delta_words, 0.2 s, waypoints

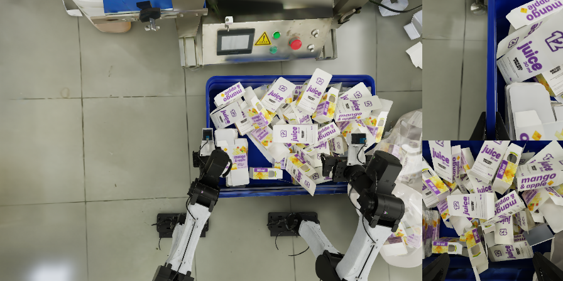R 465 890 -29, -2 88 47, 100 1 3, 95. L 76 1057 14, 3 75 66, 100 -6 2, 11. Camera 1191, 8 100 2, 100 -8 0

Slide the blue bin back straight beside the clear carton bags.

R right 0 L right 47 up 22 away 20 tipaway 3 tipright 3 close 11
